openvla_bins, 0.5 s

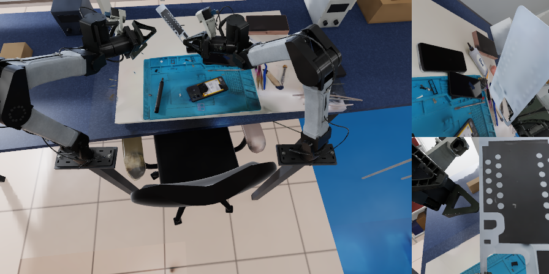R -68 -337 828, -98 -14 14, 20 -67 72, 4. L -200 -346 810, 71 -46 54, 53 -16 -83, 92. Camera 815, 1 -40 -91

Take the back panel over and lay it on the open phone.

128 132 101 76 91 157 0 145 111 107 161 180 109 254
